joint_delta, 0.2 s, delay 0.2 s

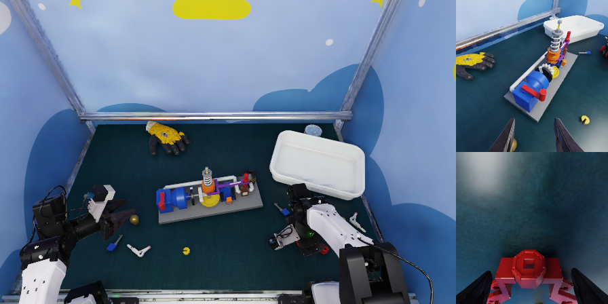R joints 8 77 39 -51 11 -100, 201 -311 31, 5 -18 -98, 96 29 0, 83. L joints 17 42 32 -32 56 36, 233 234 198, 65 -66 -38, -71 -70 -1, 42. Camera -125 -58 883, 64 -1 -77, -1 -100 0

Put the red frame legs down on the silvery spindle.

R493510478533494488501 L500500500500500500499
